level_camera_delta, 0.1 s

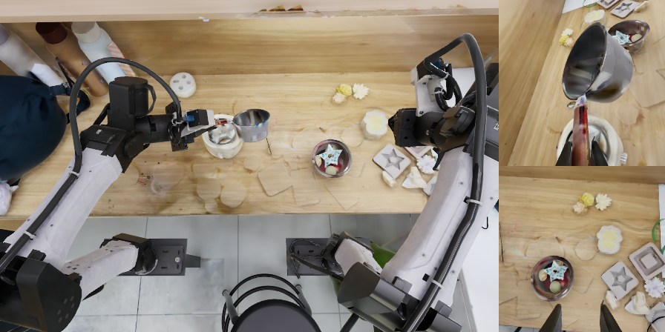R 300 521 280, -4 81 58, 100 0 7, 29. L -96 587 313, 81 48 33, 15 37 -92, 13. Camera 796, -1 94 34, 100 1 0

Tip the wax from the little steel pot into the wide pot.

R500500500500500500501 L475496510517510499487
